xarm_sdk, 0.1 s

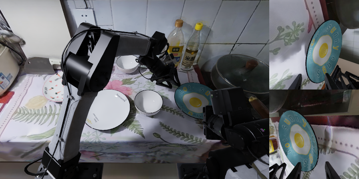R 172 -243 71, 61 -17 -78, -79 0 -61, 42. L 333 -149 67, -21 -69 -70, -35 -62 71, 40. Camera -88 14 544, 64 1 -77, 0 -100 -1
right.set_servo_cartesian([171.9, -243.4, 71.4, -141.7, -7.6, -96.0])
right.set_gripper_position(380)
left.set_servo_cartesian([333.1, -148.9, 66.8, 134.7, -6.4, -23.0])
left.set_gripper_position(360)

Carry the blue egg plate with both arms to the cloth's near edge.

right.set_servo_cartesian([174.2, -241.5, 56.0, -141.7, -7.5, -96.0])
right.set_gripper_position(375)
left.set_servo_cartesian([334.0, -148.4, 52.7, 134.8, -6.5, -22.9])
left.set_gripper_position(352)
